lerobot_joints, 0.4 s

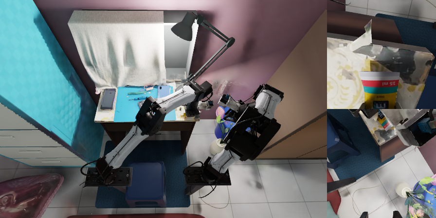R joints -40 92 71 -75 -29 -102, 248 -330 134, 23 43 -87, 87 -49 -1, 25. L joints -52 149 136 -71 -3 30, 331 -174 19, 10 -4 -99, -99 -14 -10, 26. Camera -151 -13 856, 52 -1 -85, -1 -100 1
{"right_j1.pos": -40.0, "right_j2.pos": 92.1, "right_j3.pos": 70.6, "right_j4.pos": -74.9, "right_j5.pos": -28.7, "right_j6.pos": -102.2, "right_grip.pos": 27, "left_j1.pos": -51.6, "left_j2.pos": 149.4, "left_j3.pos": 135.9, "left_j4.pos": -71.2, "left_j5.pos": -3.2, "left_j6.pos": 30.2, "left_grip.pos": 28}

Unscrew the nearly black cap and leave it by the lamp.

{"right_j1.pos": -40.0, "right_j2.pos": 92.1, "right_j3.pos": 70.6, "right_j4.pos": -74.9, "right_j5.pos": -28.7, "right_j6.pos": -102.2, "right_grip.pos": 27, "left_j1.pos": -51.5, "left_j2.pos": 150.3, "left_j3.pos": 135.8, "left_j4.pos": -72.5, "left_j5.pos": -3.1, "left_j6.pos": 30.4, "left_grip.pos": 40}
